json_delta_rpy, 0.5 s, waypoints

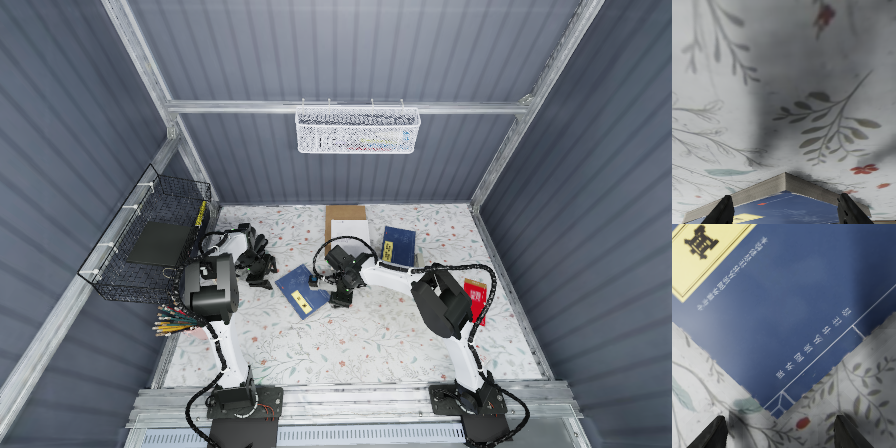R 303 57 18, 3 33 -94, 99 -13 -2, 61. L 367 280 29, -5 -36 -93, 99 -13 0, 62. Camera -98 55 913, 63 -1 -78, -1 -100 0

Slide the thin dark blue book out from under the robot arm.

{"right": {"position": {"x": 0.8, "y": 3.5, "z": -10.3}, "rotation": {"roll": 0.2, "pitch": -0.8, "yaw": -0.3}, "grip": 0.66}, "left": {"position": {"x": -0.3, "y": 0.8, "z": -17.9}, "rotation": {"roll": 0.1, "pitch": 0.5, "yaw": 0.3}, "grip": 0.66}}
